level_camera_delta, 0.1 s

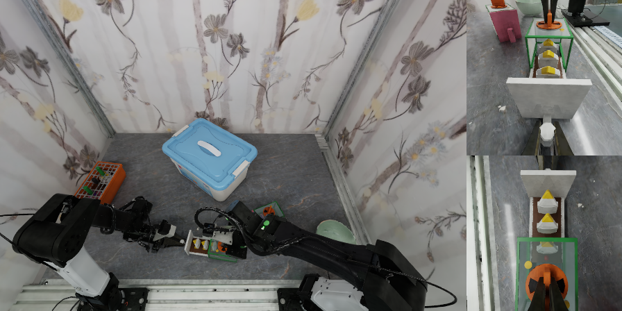R -24 713 207, -52 85 7, 13 0 99, 6. L -182 772 231, 92 36 -13, -14 0 -99, 14. Camera 803, 0 77 63, 100 -1 0

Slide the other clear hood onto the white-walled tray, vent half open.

R475496504501501503494 L500500500500500500486
